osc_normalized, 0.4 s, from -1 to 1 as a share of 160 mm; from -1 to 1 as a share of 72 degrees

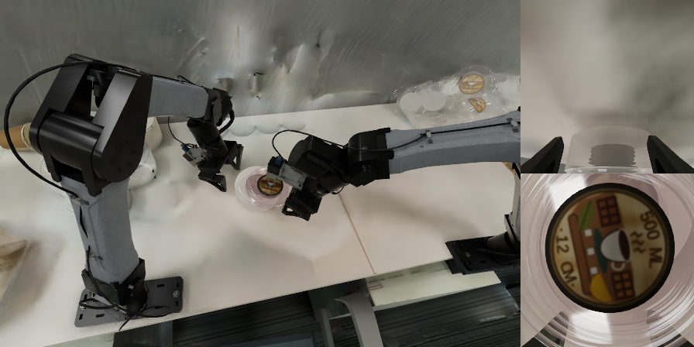R 183 63 42, 18 36 -92, 85 -52 -3, 73. L 275 213 31, -20 -31 -93, 86 -52 -1, 79. Camera -101 220 594, 55 -13 -82, -14 -99 7

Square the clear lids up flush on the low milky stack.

[0.064, 0.192, -0.002, 0.002, 0.000, 0.000, -0.60, -0.020, -0.073, -0.008, 0.000, 0.000, 0.000, -0.74]
